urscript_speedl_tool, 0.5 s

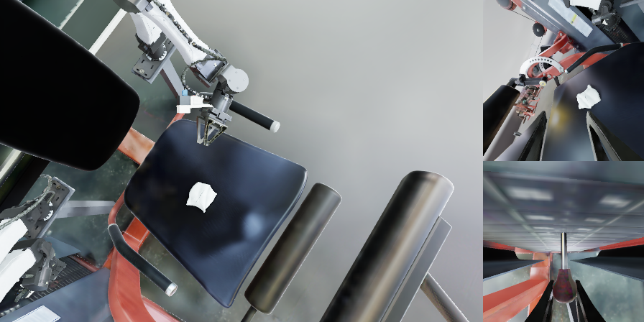R -702 1114 -257, -39 79 -48, -85 -11 51, 28. L -107 807 169, -40 10 -91, -45 85 29, 55. Camera 1072, 0 99 14, 100 0 0

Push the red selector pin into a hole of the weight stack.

speedl(in_tool([0.036, 0.018, 0.034, 0.08, -0.01, 0.15]), a=5) # right
rq_move(255) # right
speedl(in_tool([0.000, 0.000, 0.000, 0.00, 0.00, 0.00]), a=5) # left
rq_move(103) # left
